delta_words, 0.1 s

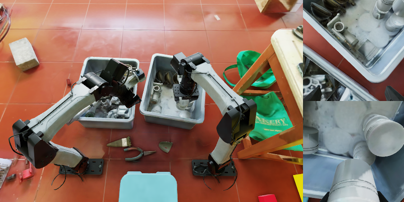R 152 729 391, 0 100 -8, 100 0 7, 54. L -72 688 402, 47 83 31, 55 0 -84, 82. Camera 903, 1 88 47, 100 -1 0

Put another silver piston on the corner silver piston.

R right 28 up 13 near 19 tipnear 1 cw 9 tipleft 1 close 41 L tipaway 0 open 1
